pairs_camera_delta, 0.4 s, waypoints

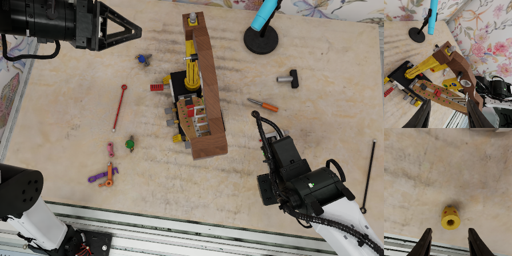R 206 144 667, 5 17 98, 98 -21 -2, 45. L -103 -160 431, 85 -4 52, 50 37 -78, 44. Camera 764, -1 -25 -97

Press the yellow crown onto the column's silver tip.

R: position x=+8 y=+18 z=+4 rotation rx=-3.7 ry=+1.3 rz=-0.4 grip=+1 | L: position x=-1 y=+0 z=+0 rotation rx=+0.2 ry=+0.2 rz=+0.0 grip=-1
